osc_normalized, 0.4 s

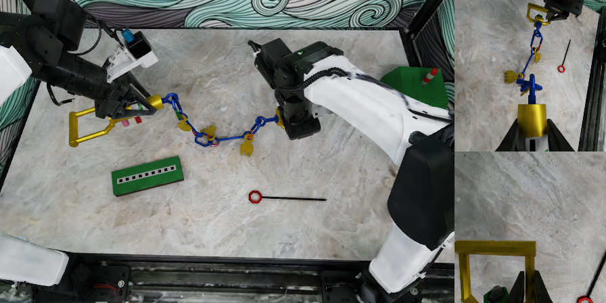R 337 -168 108, 16 -25 -96, -97 -24 -10, 9. L 315 151 230, 8 -68 -73, -90 -35 24, 28. Camera -2 -18 698, 42 3 -91, 2 -100 -2

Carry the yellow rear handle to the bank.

[0.080, -0.244, 0.202, -0.031, -0.003, -0.032, 1.00, 0.001, -0.124, -0.034, -0.040, 0.113, -0.010, 1.00]
